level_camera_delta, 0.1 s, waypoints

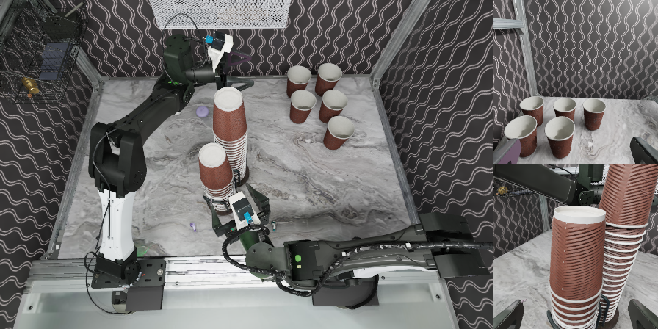R -35 579 190, -48 10 87, 88 -1 48, 89. L 6 532 537, 100 1 7, 7 -2 -100, 89. Camera 830, 0 90 43, 100 0 0

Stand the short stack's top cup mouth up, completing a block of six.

R497493501500499500501 L500501501500499500501
